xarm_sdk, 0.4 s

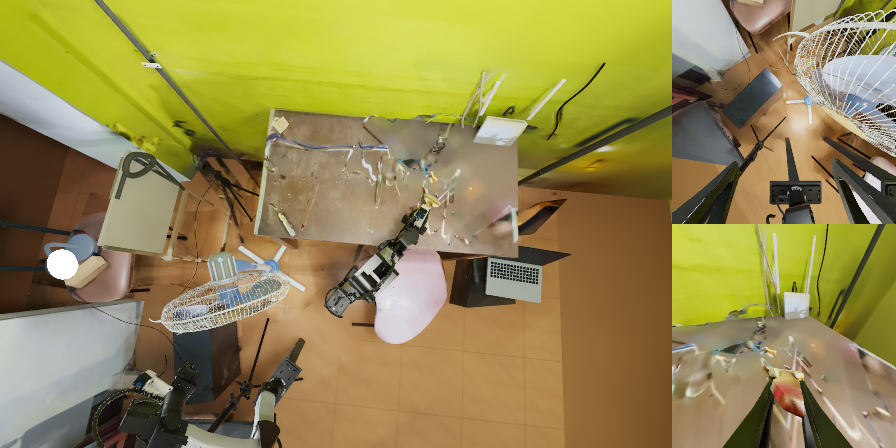R -51 -677 147, -1 -99 -15, -99 -1 13, 27. L 269 279 309, 44 1 -90, 3 -100 0, 93. Camera 73 -265 1254, 11 -14 -98, -80 -60 0
right.set_servo_cartesian([-50.5, -677.0, 146.8, 140.1, -78.4, -50.0])
right.set_gripper_position(248)
left.set_servo_cartesian([269.2, 279.3, 309.0, 179.8, -26.3, 1.6])
left.set_gripper_position(850)

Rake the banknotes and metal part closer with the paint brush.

right.set_servo_cartesian([-45.2, -622.2, 147.4, 145.3, -76.0, -54.5])
right.set_gripper_position(214)
left.set_servo_cartesian([269.1, 279.2, 309.1, 179.8, -26.3, 1.6])
